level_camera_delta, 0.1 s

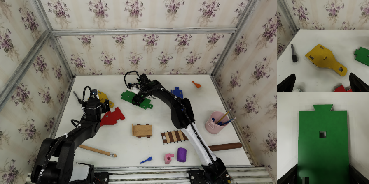R -14 861 655, -45 86 24, 47 0 88, 84. L -246 728 536, -18 39 90, 98 6 17, 94. Camera 875, 0 77 64, 100 0 0

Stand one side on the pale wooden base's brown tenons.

R506471495500500499487 L500500500
